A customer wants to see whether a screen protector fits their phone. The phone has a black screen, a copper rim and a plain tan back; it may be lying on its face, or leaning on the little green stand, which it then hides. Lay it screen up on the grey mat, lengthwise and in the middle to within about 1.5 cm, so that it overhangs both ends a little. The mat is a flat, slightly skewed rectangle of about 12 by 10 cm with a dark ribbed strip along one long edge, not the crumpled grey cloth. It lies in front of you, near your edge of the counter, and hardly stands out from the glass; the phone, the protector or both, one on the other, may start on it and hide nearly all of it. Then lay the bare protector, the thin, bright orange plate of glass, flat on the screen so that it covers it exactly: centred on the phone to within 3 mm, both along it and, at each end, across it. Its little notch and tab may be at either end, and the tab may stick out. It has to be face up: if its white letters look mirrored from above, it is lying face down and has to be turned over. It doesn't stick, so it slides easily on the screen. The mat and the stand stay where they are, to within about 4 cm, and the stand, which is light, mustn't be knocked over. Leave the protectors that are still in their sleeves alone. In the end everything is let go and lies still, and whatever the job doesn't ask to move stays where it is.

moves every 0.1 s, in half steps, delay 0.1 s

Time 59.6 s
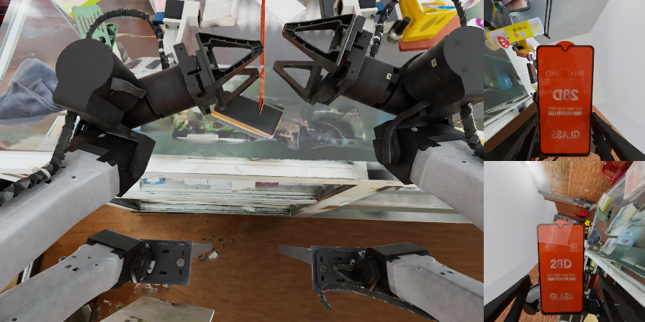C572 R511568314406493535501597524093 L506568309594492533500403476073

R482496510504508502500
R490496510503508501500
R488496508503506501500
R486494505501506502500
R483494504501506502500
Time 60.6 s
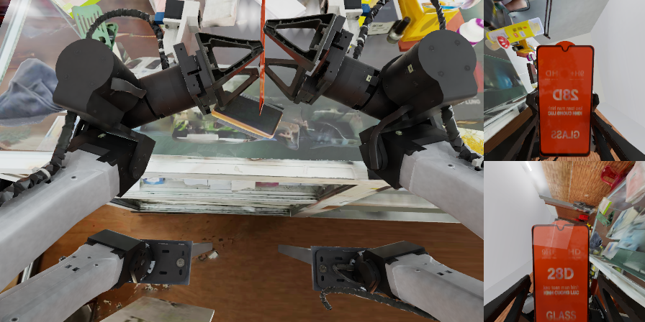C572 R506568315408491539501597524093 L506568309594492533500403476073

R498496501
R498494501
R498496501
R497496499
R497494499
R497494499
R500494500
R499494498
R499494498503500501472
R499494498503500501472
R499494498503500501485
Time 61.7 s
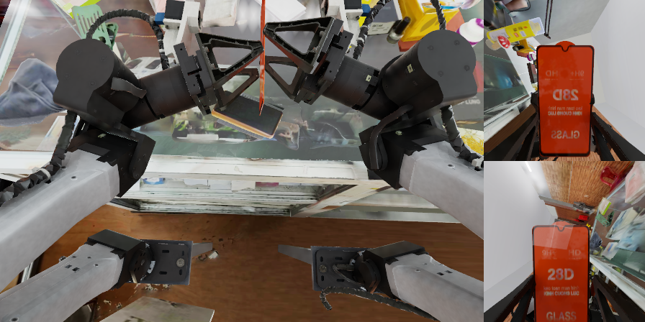C572 R506568315409491539501597524077 L506568309594492533500403477073

R497498499502500499493 L500496500
R497498499502500499493
R499498498502500499493
R500498500
R497498499
R497498499
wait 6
L500498500502500499521
L500498500502500499521
L500500500500500500513
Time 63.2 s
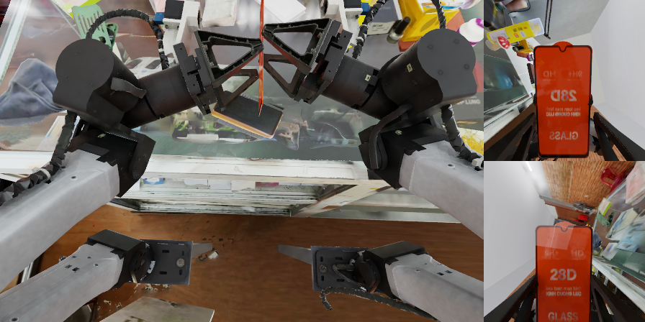C572 R506568315408492539502597524073 L506567309594491533500403476087

R506492501 L501506502
R506490501 L501508502
R506490501 L501508502
R517492500503498498490 L477508501
R529494500507496493490 L451508502
R530500501513488479490 L432514503494500516500
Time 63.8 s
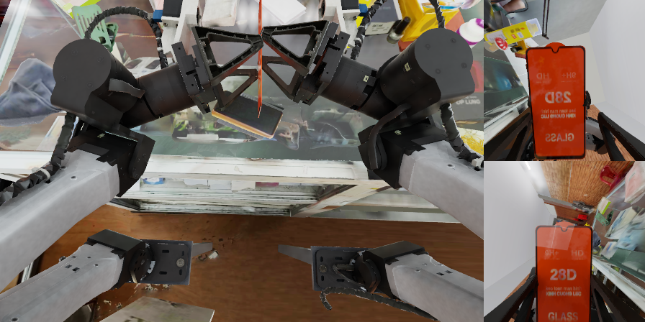C572 R506569315408493539503597524073 L505566309594490533499403474093

R526506499517482469490 L426524502490500528500
R515516497520476462490 L429544502484502540500
R511532495519474458490 L431560509480502545500
R507538493512478468490 L452572504476504536500
R507552495507478468490 L453592498470504535500
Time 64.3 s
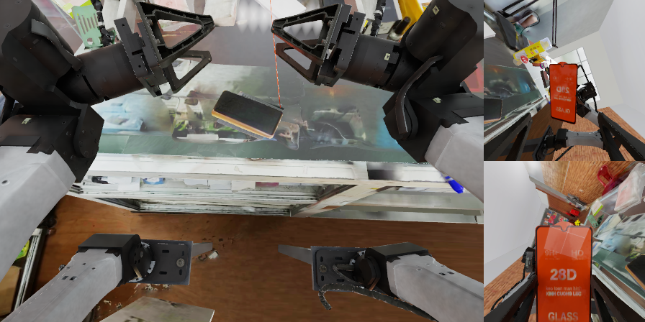C572 R510568318406507532519590538073 L489564313592505540518407469093

R507568503505478465490 L447602500470504538500
R508558504502482472490 L454584497474502530500
R508560504507480468490 L460586488477504533500
R508568502509478467490 L464592483476502536500
R506578513512476460490 L469594490478500535500
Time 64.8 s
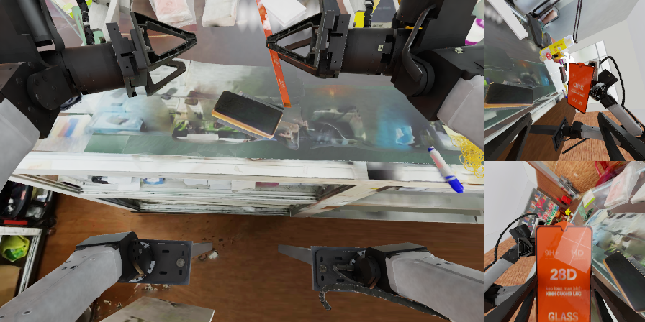C572 R511576321406525523533581548073 L480575317588527540538411475093

R507586514512476458490 L477596487480498531500
R506592513513476455490 L489572481482500520500
R506592513516476455490 L492552481483500511500
R501592512516476455490 L496542481482500505500
R500592514516476455490 L499538481481500501500
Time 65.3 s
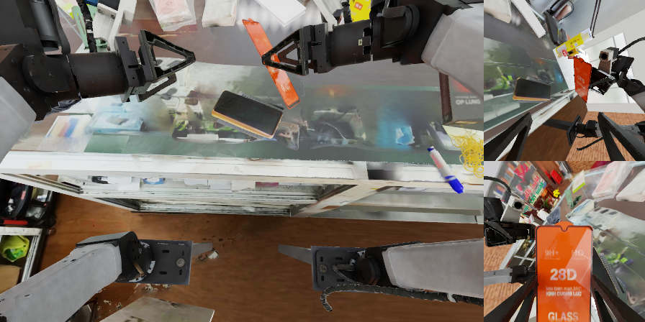C572 R512590327413548516546563562073 L477583318582540540551417477093

R501590519516478455490 L501534480480500499500
R500588522516478455490 L501534480480500499500
R502584521516478455490 L501532480480500499500
R502582521514480457490 L501532480480500499500
R502578518513480455490 L501532480482500498500
